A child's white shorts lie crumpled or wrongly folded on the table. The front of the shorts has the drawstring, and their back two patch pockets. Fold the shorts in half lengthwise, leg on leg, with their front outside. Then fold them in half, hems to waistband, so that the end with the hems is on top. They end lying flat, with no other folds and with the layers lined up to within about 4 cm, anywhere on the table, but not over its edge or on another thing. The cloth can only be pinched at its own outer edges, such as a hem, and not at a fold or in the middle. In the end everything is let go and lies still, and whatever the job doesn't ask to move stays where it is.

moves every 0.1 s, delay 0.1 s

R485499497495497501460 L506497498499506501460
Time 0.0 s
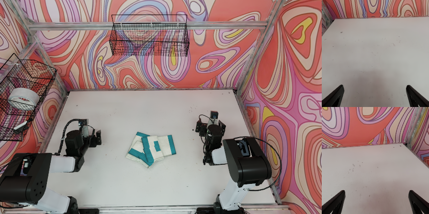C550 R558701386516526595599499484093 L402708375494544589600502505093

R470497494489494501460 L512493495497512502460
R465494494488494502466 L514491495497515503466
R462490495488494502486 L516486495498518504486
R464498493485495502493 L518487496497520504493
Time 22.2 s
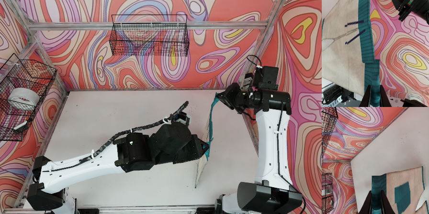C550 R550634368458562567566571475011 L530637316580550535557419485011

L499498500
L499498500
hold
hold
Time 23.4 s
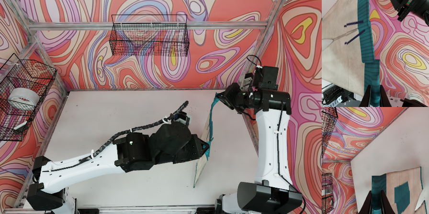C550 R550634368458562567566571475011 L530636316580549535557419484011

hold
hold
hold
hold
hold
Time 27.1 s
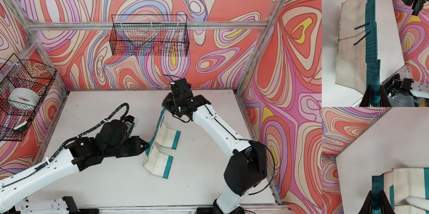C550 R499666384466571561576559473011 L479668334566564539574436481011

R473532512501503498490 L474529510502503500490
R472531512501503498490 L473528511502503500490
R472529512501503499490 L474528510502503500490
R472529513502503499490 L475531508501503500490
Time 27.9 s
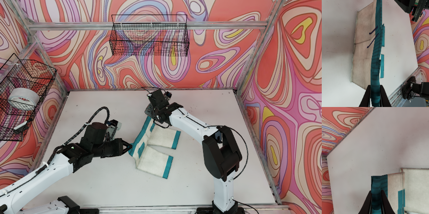C550 R481687390469573560578556472011 L459686341564566540576437482011

R469520515503503500490 L474527508502504498490
R468519513502503500490 L472526507501505499490
R466518514 L471524507501505499490
R465516514 L469525507500505499490
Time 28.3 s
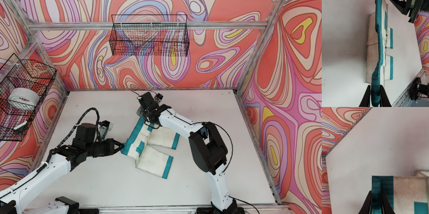C550 R470693395468572562577557473011 L448692346564564542575437482011

R466520512 L470529505498505497490
R470525509500502498490 L472531503496506494490
R475528507499502497490 L475531501496506492490
R486524503498502496490 L486524496497507493490
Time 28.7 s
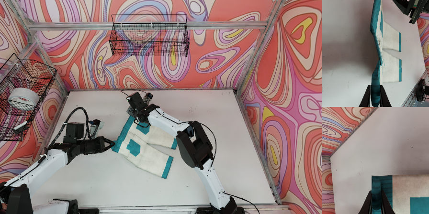C550 R457697400466569564576560475011 L436698351565563542574435483011

R490522502498503496490 L492519494498507492490
R492519501498503496490 L494517494498506492490
R491518502499502496490 L492519496497504491490
R492520499498502496490 L493518496496503492490
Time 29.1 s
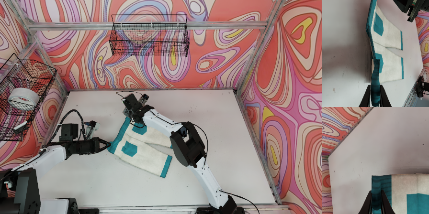C550 R451701402467569564575560474011 L431703353569560540570431482011

R494521498498502496490 L496515495497503492490
R496519498498502496490 L497512495498503493490
R496517498498502496490 L497510495498503493490
R497516498498501496490 L497510495497502494490
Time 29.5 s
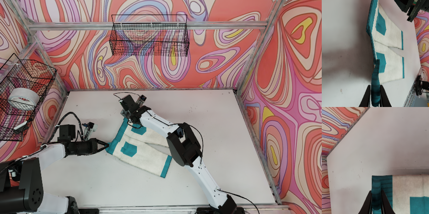C550 R448704403467570563576560474011 L428706353572558538567428482011

R497516498499501496490 L497510496497502494490
R498517497498501496490 L498508496497502494490
R499516497498502496490 L500506496497502495490
R500514497499502496490 L502504496497502495490
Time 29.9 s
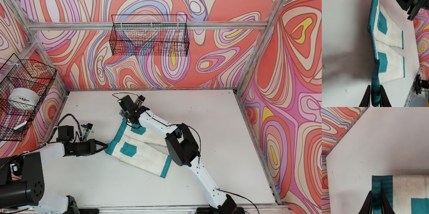C550 R447705403467570563576560474011 L427708354574556538565426482011

R502512496499502496490 L503504495497501496490
R502511496499501496490 L503505494496501496490
R503511496499501496490 L503505494496501496490
R503511496499501496490 L502505494496501496490
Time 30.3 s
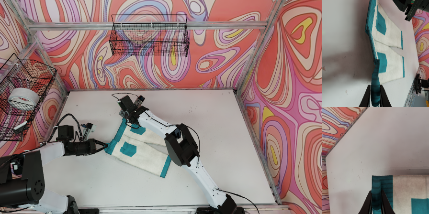C550 R446706404467570564576560473011 L427708354575555537564426481011

R502511496498501497490 L501503495497500497490
R502511497498501497490 L501502496
R502509498 L501501497
R502504499 L501502497
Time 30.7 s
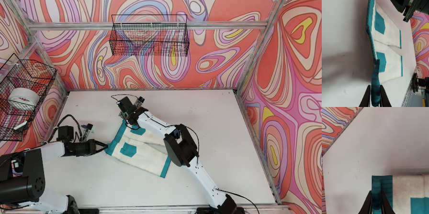C550 R447708403470572563577557472011 L427709353576554536562424482011

R500497500 L501502497
R499494501 L501502497
R499495501 L500502498
R499495501
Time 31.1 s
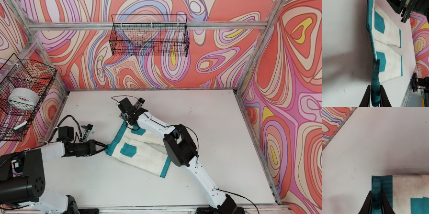C550 R447710402471573562578556471011 L427709353576554535562423483011

R499496501
R499496501
R499496501
R499497500
R500498500
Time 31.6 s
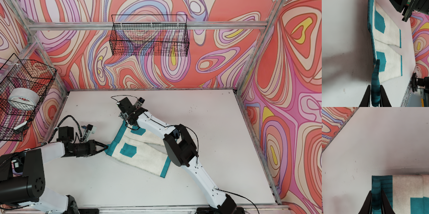C550 R447709403471572563578556471011 L427709353577554535562423483011

hold
hold
R500498500500500501529 L500500500500500500530
R500498499500500501529 L499500499500500500530
R501495498500500501522 L498499499500500500522
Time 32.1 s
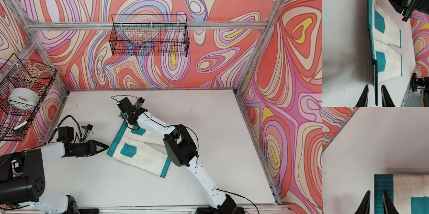C550 R447709403471572563578556471028 L427709353577554535562423483029

R502493496 L497498498
R506481488 L489488494
R509466480 L480478490
R511462483503492498500 L476471498506500506500
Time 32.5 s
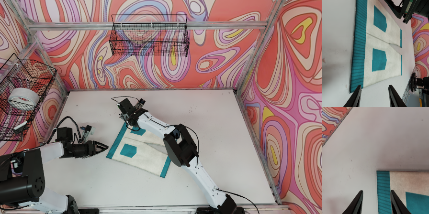C550 R449711400472574561578554470039 L425709351576555535562423487040

R512465490505486496500 L477468507510500510500
R517479496505480492500 L480476512512499515500
R519496498504477489500 L478486515512497519500
R522503500503475488500 L474494519512495521500
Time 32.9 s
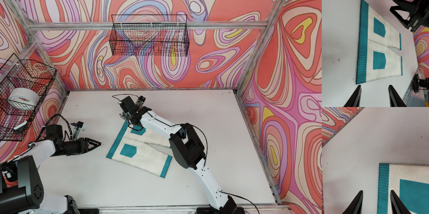C550 R452702396468574560584551481039 L418701353571557541567428482040

R521500500504474488500 L472496523514494523500
R517494498505473490500 L477496521512496518500
R514490497505472491500 L483495516510497513500
R514489497505472491500 L488495511507498509500
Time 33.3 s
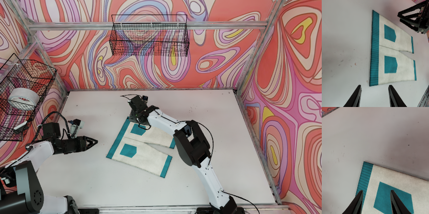C550 R460707396467578553592539499039 L413701356561563549578440480040

R514491496505472490500 L491494509506499507500
R518493495504472489500 L493494508505500506500
R520495493503472488500 L494494507505500505500
R521494491503472488500 L495494507504500504500
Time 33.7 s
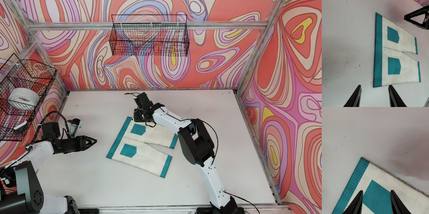C550 R465706397463580547593530523039 L411702357558564550580444480040

R521494490502472488500 L496493506504500503500
R521493490502472488500 L497495505503500502500
R520493490502472488500 L498496503
R520492491502472489500 L500498501
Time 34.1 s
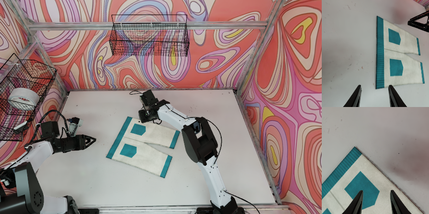C550 R472708396464584540588517544039 L410700358556564552582447478040

R519489492503472490500
R518488493503472490500
R518489493503472490500
R518491493503472490500
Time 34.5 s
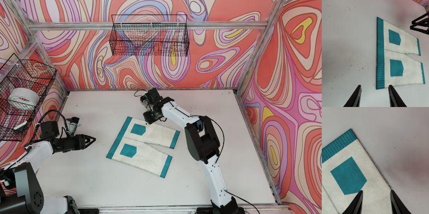C550 R479708395466588533577506564039 L410700359556564553582447478040

R519496493502472490500
R520502492501473490500
R517505492501475491500
R514508492500479492500
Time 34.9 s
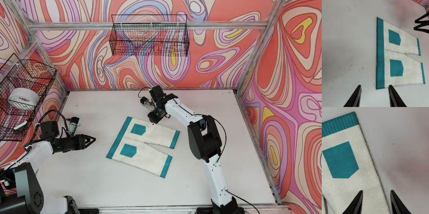C550 R485708395469591528560495580039 L410700359556564553582447478040

R510510492499482494500
R509511492498485495500
R509513493498488496500
R509514494497489496500
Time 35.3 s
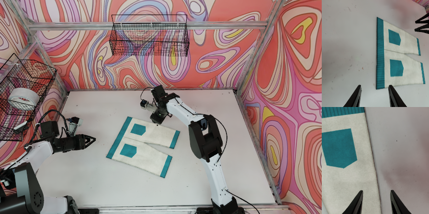C550 R488709395471592526546489588039 L410700359556564553582447477040

R510517493497490496500
R510519492496490496500
R509519492495492496500
R508518492495494497500
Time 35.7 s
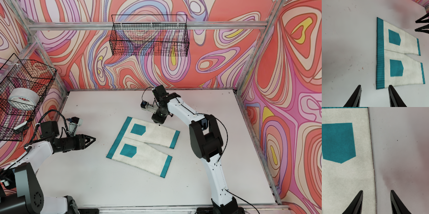C550 R490709395471592526538486591039 L410700359556564553582447478040

R506518491494496498500
R506518491494497498500
R506518491494498498500
R506518491494499499500
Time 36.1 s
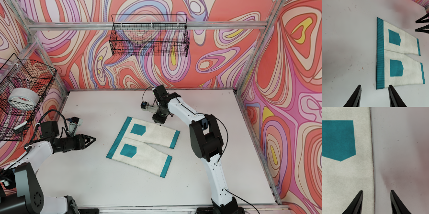C550 R490709395472592526536485592039 L410700359556564553582447478040

R505517491494499499500
R503512493495499500500
R499505496
R498499498
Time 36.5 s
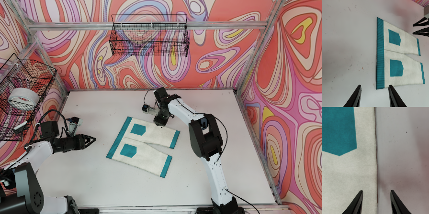C550 R492714393473594521535489593039 L410700359556564553582447478040

R498498499
R498498500
R499498500
R499498500
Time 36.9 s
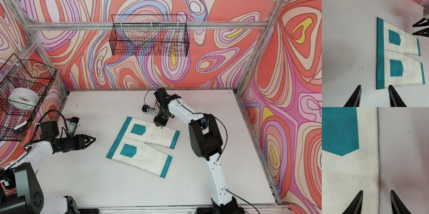C550 R492714393472594520534490593039 L410700359556564553582447478040

R500498501
R500498501
R500498501
R500498501
R500498501
R500504501
R500508502
R500511503
R500511505
R500510505
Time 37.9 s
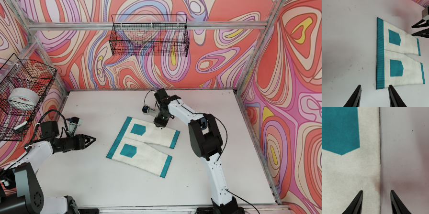C550 R492715392472594520534491593039 L410700359556564553582447478040

R500512504
R500514504
R500515504
R499514504
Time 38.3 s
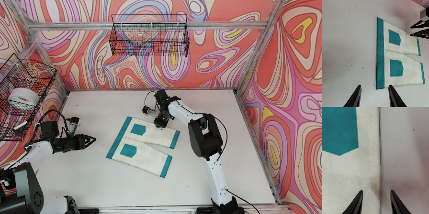C550 R492717393472594520535490593039 L410700359556564553582447478040

R499511503
R500508504
R500507504
R500507503
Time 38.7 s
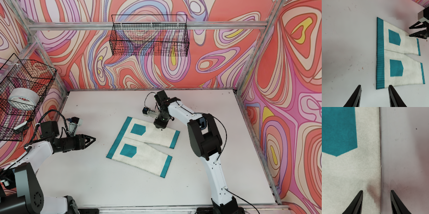C550 R492719393472594520535490593039 L410700359556564553582447478040

R500507503
R500506502
R500504501
hold
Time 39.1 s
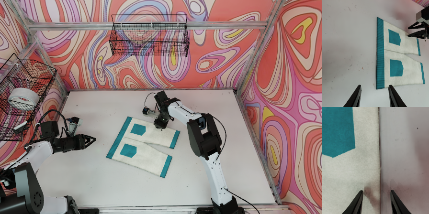C550 R492720393472594520535490593039 L410700359556564553582447478040

hold
R500499500500500500460
R500500500500500499460
R500500500500500500483
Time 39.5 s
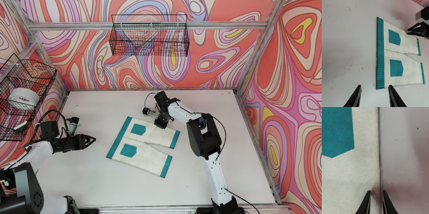C550 R492720394472594521535490593014 L410700359556564553582447478040

R501499500500500500489
R500499500500500500489
R500500500500500500489
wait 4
R499479495502500499490
R497458490505500498490
R494448477509500496490
R489438466514500496490
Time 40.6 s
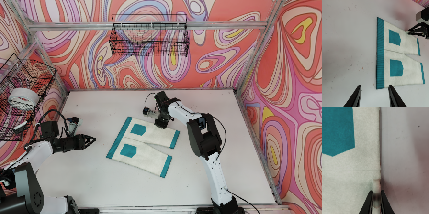C550 R492719392474594521534489593011 L410700359556564553582447478040

R483436455519500495490
R480439455523501495490
R482444459525503495490
R485446464526505496490
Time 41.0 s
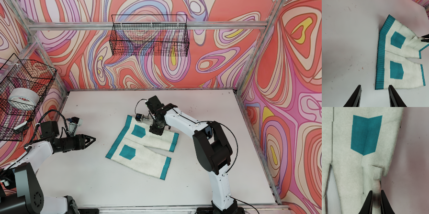C550 R487705375479592532527475593011 L410700359556564553582447478040

R489454469525506497490
R490461472524507498490
R493469478521507499490
R492475477520507500490
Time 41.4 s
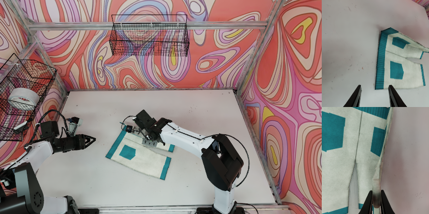C550 R481697361484586548522456587011 L410700359556564553582447478040

R491477474520507500490
R491476473520506501490
R489481473520506502490
R491487475520506503490
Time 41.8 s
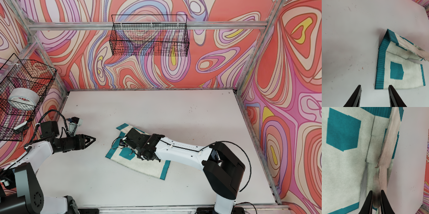C550 R477697349489580558518444581011 L410700359556564553582447478040

R492491477519507504490
R492497478518507504490
R491501482517507505490
R491507485516507505490
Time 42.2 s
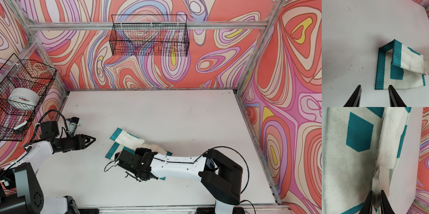C550 R474700338490572568515433573011 L410700359556564553582447478040

R495506492513506504490
R497506498512506504490
R498503502512506505490
R497503502511505504490
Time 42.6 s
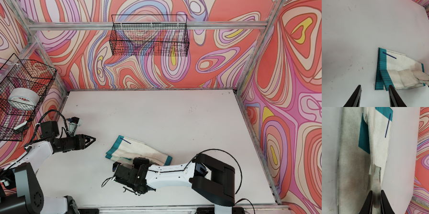C550 R472706333492567574515428567011 L410700359556564553582447478040

R497504500510504503490
R497501500509504504490
R497499501509504504490
R498498501509503504490
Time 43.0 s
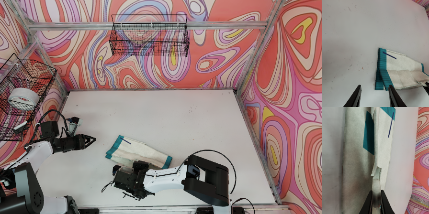C550 R472711332493563577516424564011 L410700359556564553582447478040

R498499501508503503490
R499499500508503503490
R499498500507503503490
R499495501507503503490
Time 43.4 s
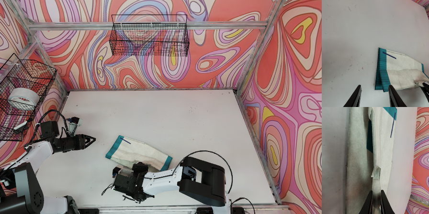C550 R471713332493561579515423561011 L410700359556564553582447478040

R500493502506503503490
R500492503506503504490
R500491502505503504490
R500492502505503503490
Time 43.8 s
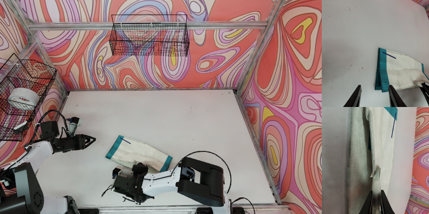C550 R471714331493560580516422561011 L410700359556564553582447478040

R500491502505503503490
R500492502505502503490
R500494502503502502490
R500496501
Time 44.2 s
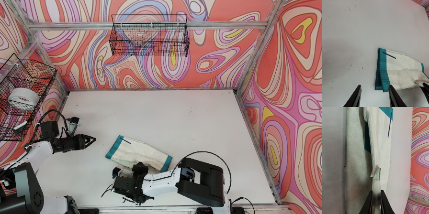C550 R471713332493557582518420558011 L410700359556564553582447478040

R500497500
R499498500
hold
hold
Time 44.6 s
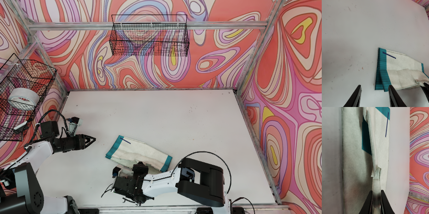C550 R471712332494556583520420556011 L410700359556564553582447478040

hold
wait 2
R499498500
R498498500
hold
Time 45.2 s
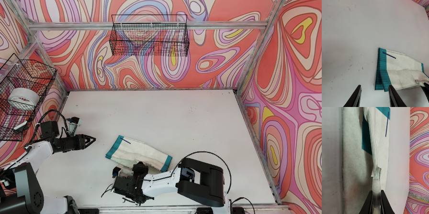C550 R471712332494556582519420556011 L410700359556564553582447478040

hold
hold
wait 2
R498500496
R497500494500501500490
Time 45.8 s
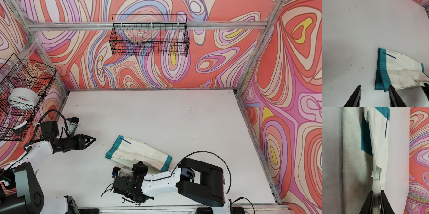C550 R471712332494556582519420556011 L410700359556564553582447478040

R495500492
R496502492500503500490
R499505492500504499490
R501507493501504498490
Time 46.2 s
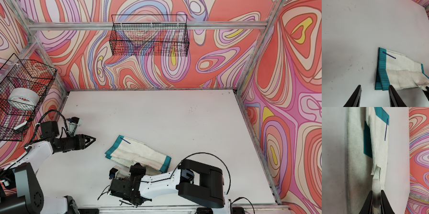C550 R468710329493557582521420557011 L410700359556564553582447478040

R504507496501504498490
R505505499501503498490
R505505501501502498490
R504504502502502498490
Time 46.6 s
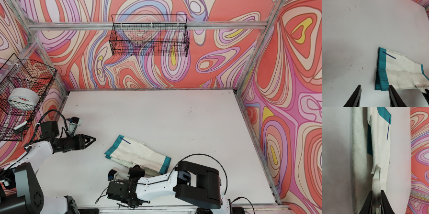C550 R468711328495557582522421557011 L410700359556564553582447478040

R503504502502501498490
R503504502502501498490
R503504501
R502502501
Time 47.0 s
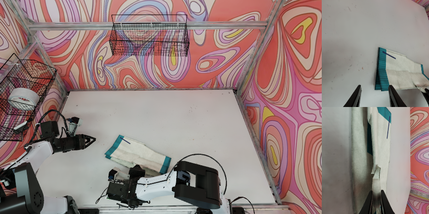C550 R468712328496557582522420556011 L410700359556564553582447478040

R502501501
hold
hold
hold
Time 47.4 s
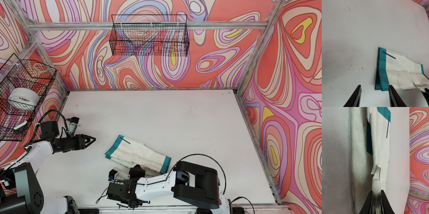C550 R468712328496556583522420555011 L410700359556564553582447478040

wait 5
R501501499500500500530 L500500500500500500489
R500500499500500500530 L500500500500500500489
R499499498500500500522 L500500500500500500494
R499499497
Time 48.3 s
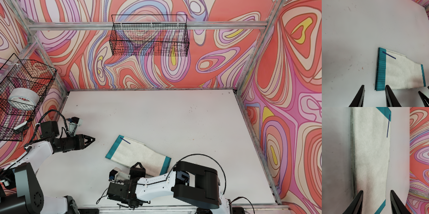C550 R469712328497556583521419555039 L410700359556564553582447478030

R500490488
R500480478
R505476481501503503500
R509471491502507507500
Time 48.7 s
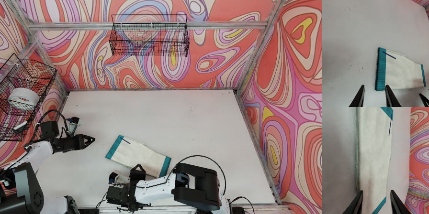C550 R469711324497556583519419556039 L410700359556564553582447478030

R522474509503511510500
R531475520503512512500
R538479528504513512500
R528483522503510510500
